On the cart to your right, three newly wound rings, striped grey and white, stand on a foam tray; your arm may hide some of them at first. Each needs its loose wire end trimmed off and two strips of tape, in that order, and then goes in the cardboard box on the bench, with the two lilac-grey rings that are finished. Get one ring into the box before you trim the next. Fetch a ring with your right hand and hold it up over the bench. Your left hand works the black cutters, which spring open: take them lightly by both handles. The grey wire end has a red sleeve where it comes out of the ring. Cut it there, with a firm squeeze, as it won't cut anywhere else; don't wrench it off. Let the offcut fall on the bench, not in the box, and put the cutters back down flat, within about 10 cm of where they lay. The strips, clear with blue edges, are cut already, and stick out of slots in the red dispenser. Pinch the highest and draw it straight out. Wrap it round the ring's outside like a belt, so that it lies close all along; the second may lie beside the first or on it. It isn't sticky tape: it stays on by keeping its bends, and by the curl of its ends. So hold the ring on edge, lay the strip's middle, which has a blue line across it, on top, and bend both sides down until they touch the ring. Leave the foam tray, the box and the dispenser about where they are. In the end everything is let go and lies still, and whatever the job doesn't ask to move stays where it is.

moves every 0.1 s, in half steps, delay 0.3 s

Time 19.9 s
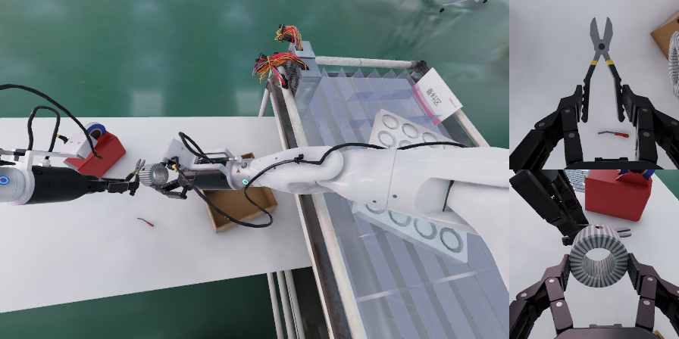C561 R452644319419554522523495597061e580559275 L434660320537584540592471474044e381550231

R509502513505520510490 L506532530499504522500
R507488520509528517490 L502552528496500530500
R508492505509532521490 L510562525499504520500
R505492488509530523490 L507566516499504508500
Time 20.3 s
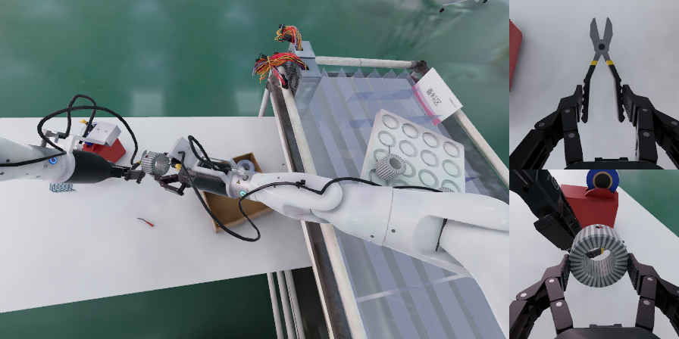C561 R453641326419544539540492591061e582571262 L433667330521590539596489475044e389554244

R504496468506528524490 L492552501
R505496456506528526490 L504530498
R504490442506528530490e415514366 L504512502502500500518
R512476441506534534490e461500421 L502506500500500500518
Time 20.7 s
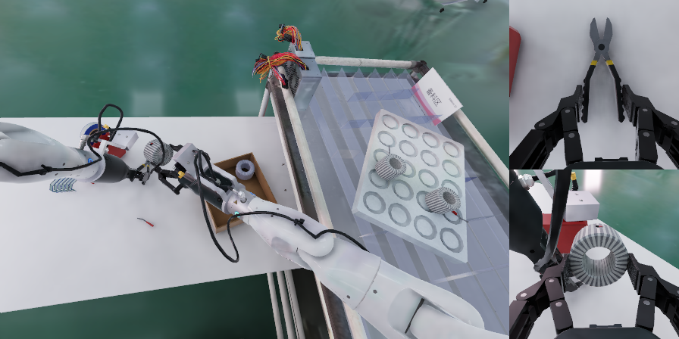C561 R455636330424528559559491580061e573589233 L433679334510592538597500474044e399560251

R524480466504530526490e485498453 L500472500500502500511
R539496489501528518490e492498469 L498440502
R546512505497524510490e497498482 L492426505
R532516506496516506490 L472436496498502502465
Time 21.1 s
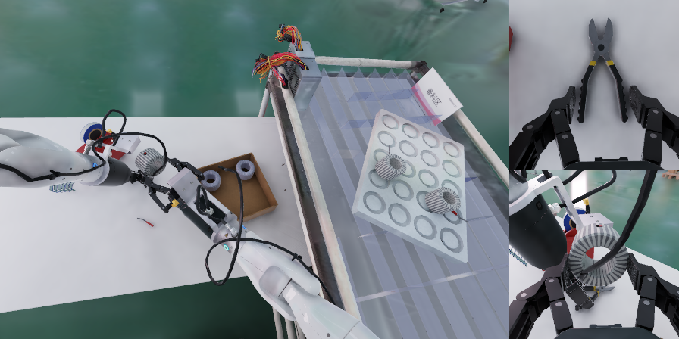C561 R452633320427514567567495574061e560594212 L434681334510592538597500474059e400561251

R508506501498504502490 L455446485496506502465
L447450482496506502475
L445460482496504502493
L443468480496506502500
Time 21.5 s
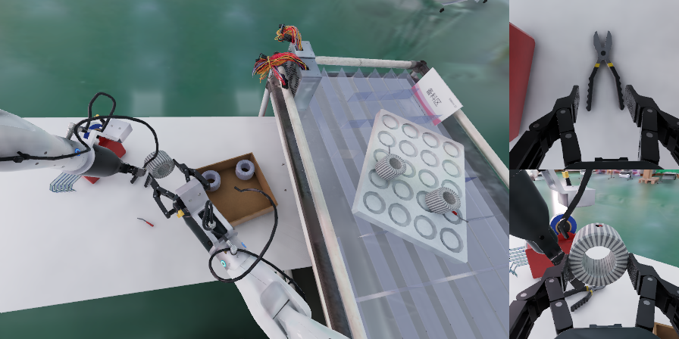C561 R458634320434510575575500566061e559594208 L430668333511592537596500472042e394555251

L437472476496504502500
Re511500511 L459482485
Re511500513 L461482485498502500500
R504498504 L453474479496508500500
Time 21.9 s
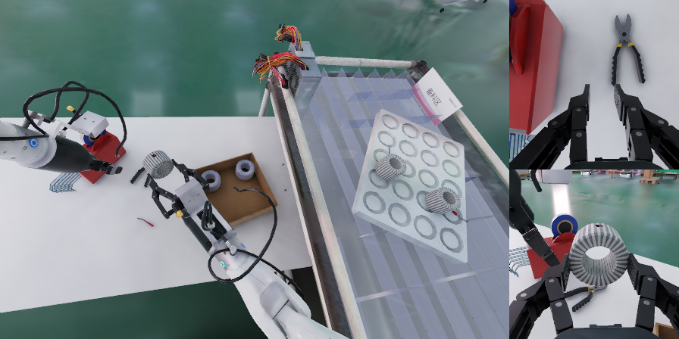C561 R457634319434510575575500566061e559594208 L419660329511594534594501467026e387548247

L431470477496504502500
L463482487
L463482485496502502500
L453476479496508502500
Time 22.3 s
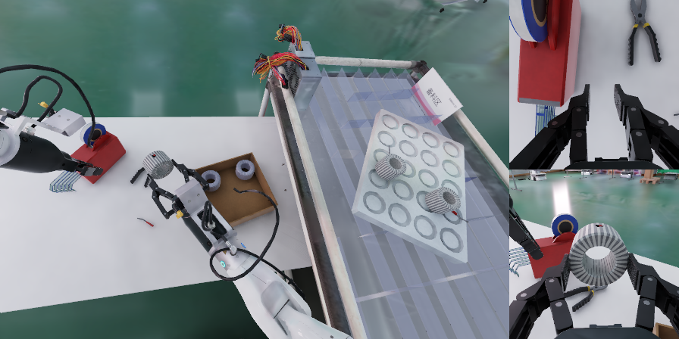C561 R457634319434510574575499566061e560594209 L409656325511594531593501463026e383543244

L435470478496506502500
L463482483
L465480488498502500500
Re509500513 L455478481496506500500
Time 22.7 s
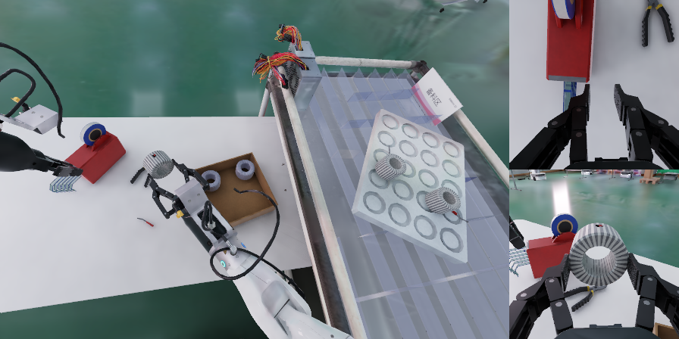C561 R457634319434510574575499566061e560594210 L399651322511595528591501459026e380539242

Re511500513 L445476480
L463482483496502500500
L478502497
L489518507
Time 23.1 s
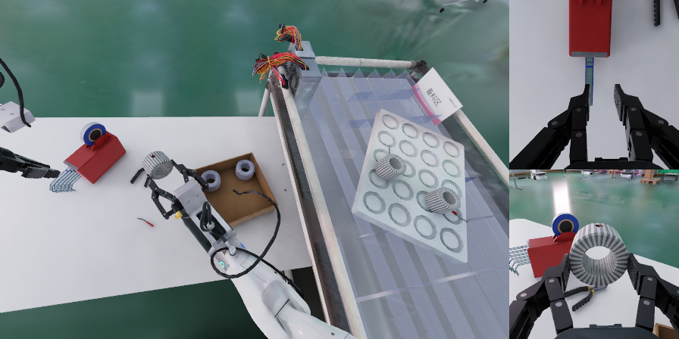C561 R457634319434511574575499567061e561594211 L390647318511596526590501456026e379536241

L497522508500502500500
L496518506
L496514506498502500500
L498514506
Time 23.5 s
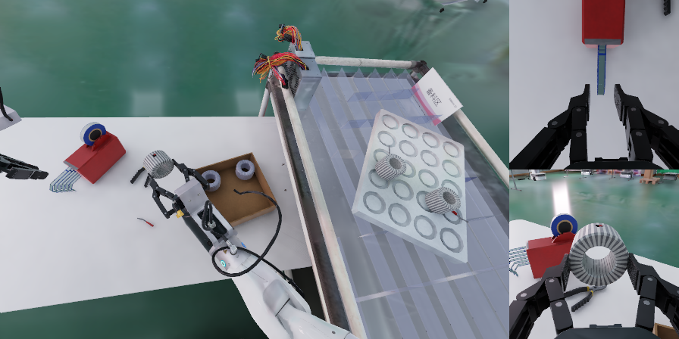C561 R457634319434510574575499566061e562594211 L385648317511596524589501455026e380536242

Re509500513 L500512506
Re509500515 L498512504
R504502502 L498510504
L502506504
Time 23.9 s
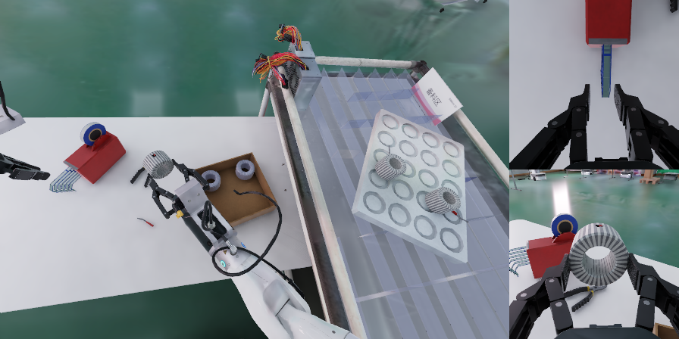C561 R457634319434510574575499567061e562594212 L384651318512597523589500454026e381537245

L502502502
hold
hold
hold
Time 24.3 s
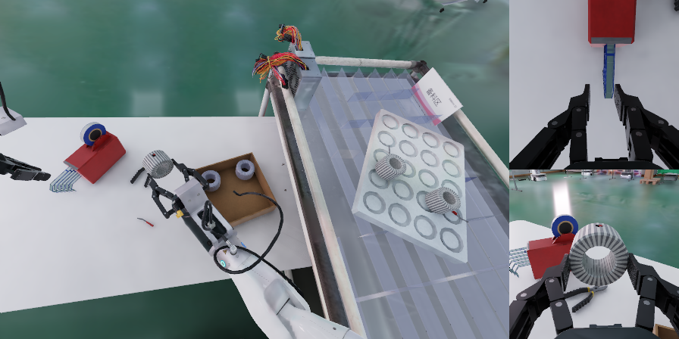C561 R457633319434510574575499566061e563594213 L383653318511597523589500454026e382538246

hold
L514528501500504500500
L526554498
L522542495
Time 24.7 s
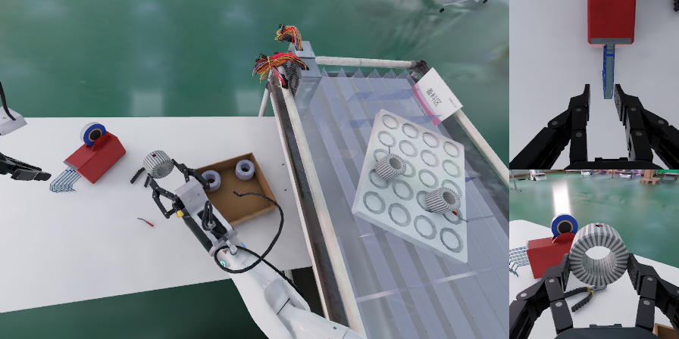C561 R457634319434510574575499566061e563594213 L383653319512597523589500454026e382539246

L508520499
L500516502
L500512498500502500481
L502504500500500500481
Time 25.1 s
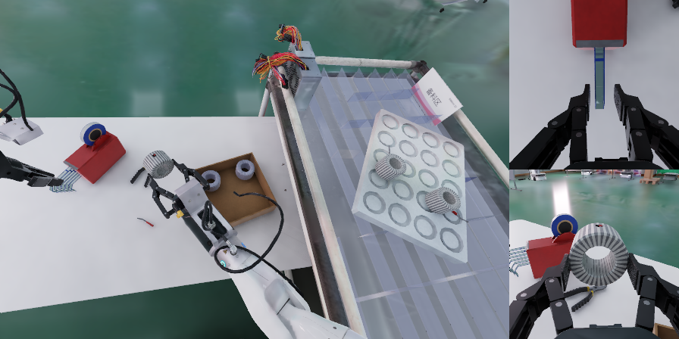C561 R457634319434510574575499566061e563594213 L386660318512597523588500452026e384542246

L502500502500500500488
hold
hold
hold
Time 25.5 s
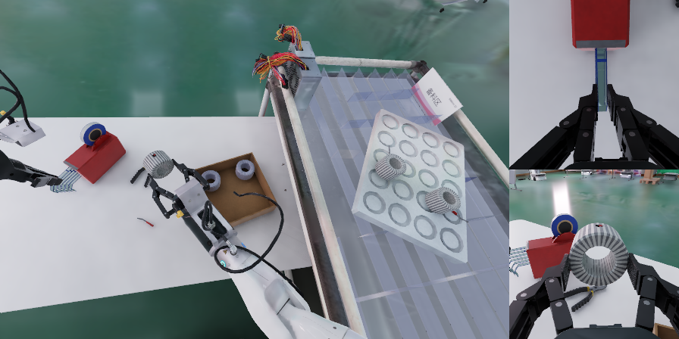C561 R457634319434510574575499566061e563594213 L386662318512597523588500452010e384543246

L489500479
L477500458
L466502440
L464500437
L471500452
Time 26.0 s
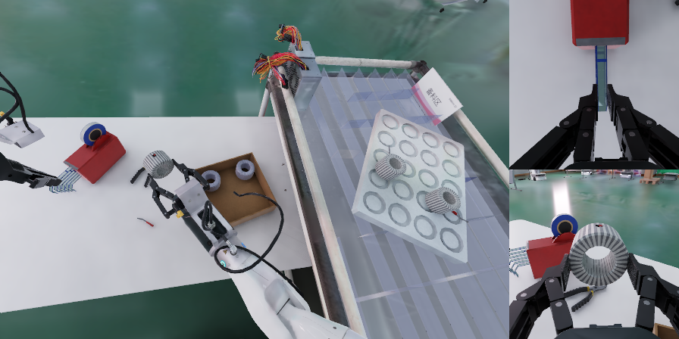C561 R457634319434510574575499566061e563594213 L385662316512597523587500452010e383543244

L473488454
L471474450
L475480458
L489446481
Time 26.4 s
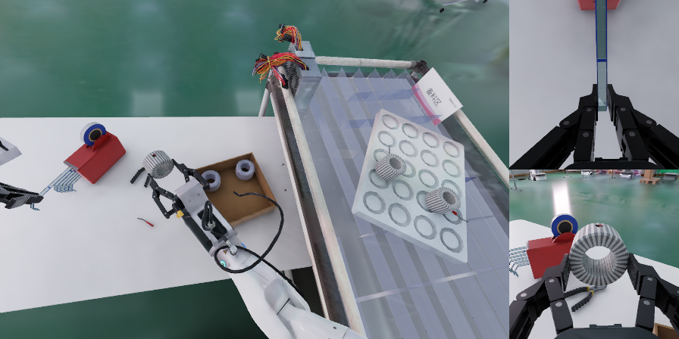C561 R457634319434510574575499566061e563594213 L379662305512597522588500452010e378540234

L502406498
L513392511500502500500
L531400512498504500500
L549430519498508498500
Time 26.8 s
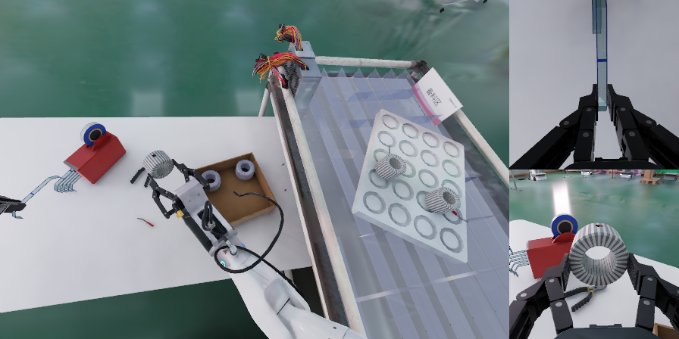C561 R457634319434510574575499566061e563594213 L376653299513597522588500452010e374535228

L553456522498510498500
L559466520496510498500
L535480512498506500500
L537488515498508500500
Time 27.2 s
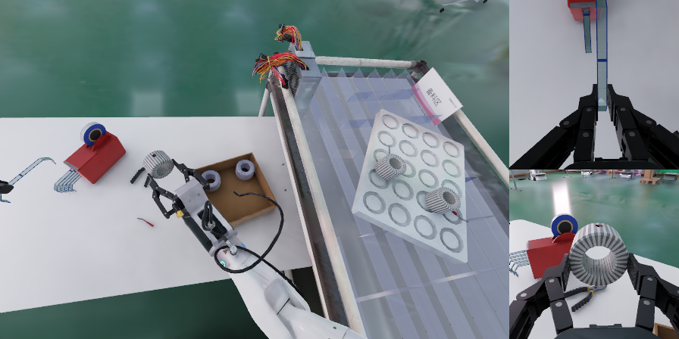C561 R457634319434510574575499566061e563594213 L383635302514597521586499449010e373529229

L551488517496508500500
L568484527496510498500
L537492513498508500500e508482529
L537492515498506500500e508478527
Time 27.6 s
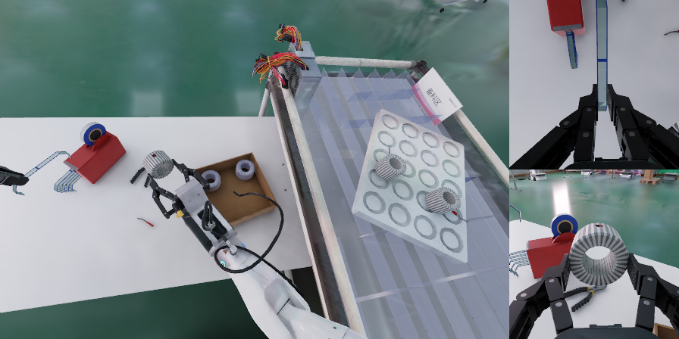C561 R457634319434510574575499566061e563594213 L393631306516597519583497445010e375529236

L551488521496506498500
L572486529496512496500
L541494513498506498500
L539492513498506498500
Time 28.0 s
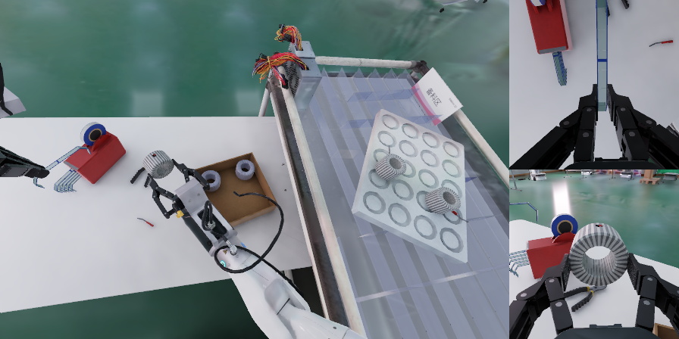C561 R457634319434510574575499566061e563594213 L403629310518597516580495440010e378527243

L551488519496508498500e521478540
L568486529498510498500e531474548
L541492519
L539492517498506498500
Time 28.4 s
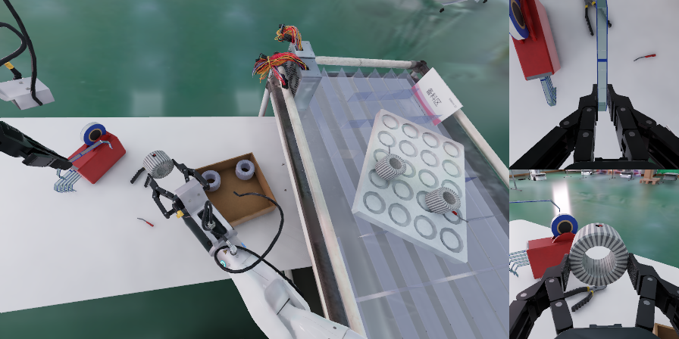C561 R457634319434510574575499566061e563594213 L414627314521597513576492436010e382526251

L553490520496508498500
L570486527498510498500
L541492513498506498500e524476528
L540492507498506498500e521474521
